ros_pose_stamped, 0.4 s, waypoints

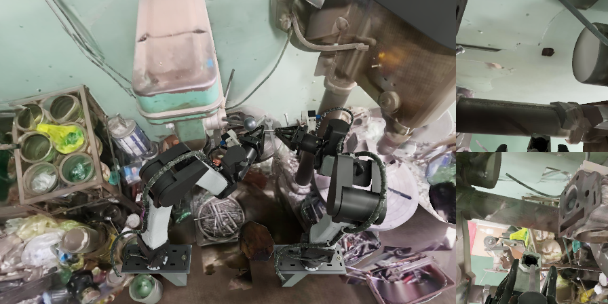R 361 -156 132, 51 86 -9, 15 -19 -97, 19. L 372 -101 123, 87 -50 5, 3 16 99, 33. Camera -184 -11 817, 56 3 -83, 1 -100 -3
right_pose: {position: {x: 0.3612, y: -0.1563, z: 0.1319}, orientation: {x: -0.730, y: 0.113, z: -0.253, w: 0.625}}
right_gripper: {position: 0.0187}
left_pose: {position: {x: 0.3725, y: -0.1014, z: 0.1228}, orientation: {x: 0.566, y: 0.390, z: 0.313, w: 0.655}}
left_gripper: {position: 0.0331}

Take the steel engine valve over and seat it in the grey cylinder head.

right_pose: {position: {x: 0.3754, y: -0.1721, z: 0.1507}, orientation: {x: -0.766, y: 0.118, z: -0.267, w: 0.573}}
right_gripper: {position: 0.0000}
left_pose: {position: {x: 0.3400, y: -0.0821, z: 0.1144}, orientation: {x: 0.596, y: 0.386, z: 0.343, w: 0.615}}
left_gripper: {position: 0.0453}
